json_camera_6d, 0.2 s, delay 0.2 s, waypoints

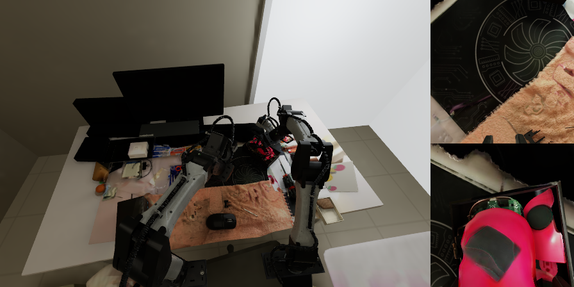R 235 3 934, -45 42 79, 78 -24 58, 67. L 36 101 731, 32 20 93, 81 45 -38, 17. Camera 804, -2 -62 -79
{"right": {"position": [0.235, 0.003, 0.934], "rotation": [-0.434, -0.875, 0.216, 0.779, -0.244, 0.577], "gripper": 0.067}, "left": {"position": [0.036, 0.101, 0.731], "rotation": [0.489, -0.872, 0.022, 0.811, 0.446, -0.378], "gripper": 0.017}}

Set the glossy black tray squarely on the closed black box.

{"right": {"position": [0.253, -0.037, 0.851], "rotation": [-0.389, -0.895, 0.219, 0.825, -0.232, 0.516], "gripper": 0.066}, "left": {"position": [0.038, 0.101, 0.731], "rotation": [0.493, -0.870, 0.023, 0.811, 0.449, -0.375], "gripper": 0.016}}
